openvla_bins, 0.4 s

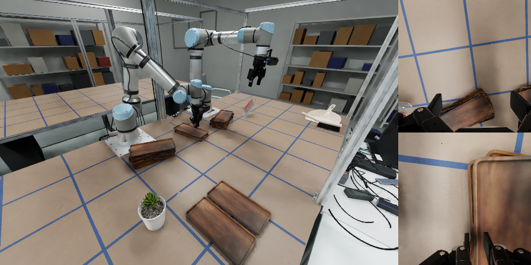R -16 -51 1178, 1 87 50, -58 41 -71, 22. L 344 -292 988, -7 86 51, -77 27 -57, 87. Camera 592, 0 -87 -50

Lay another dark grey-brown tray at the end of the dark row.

128 129 128 128 128 129 1 128 128 128 128 128 128 255
